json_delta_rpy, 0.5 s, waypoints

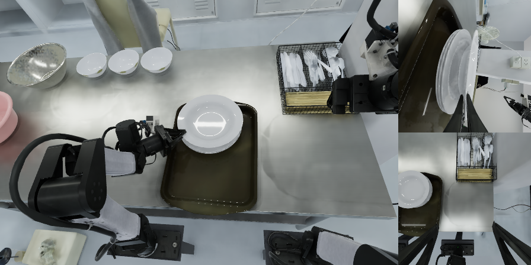R 276 -276 315, 48 0 -88, 0 -100 0, 90. L 338 145 79, 58 -75 -31, 19 -24 95, 4. Camera -24 -23 713, 49 15 -86, 7 -99 -13

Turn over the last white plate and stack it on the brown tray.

{"right": {"position": {"x": 0.0, "y": 0.2, "z": 0.2}, "grip": 1.00}, "left": {"position": {"x": 1.3, "y": 2.1, "z": -13.4}, "rotation": {"roll": -0.1, "pitch": -0.7, "yaw": 0.0}, "grip": 0.17}}
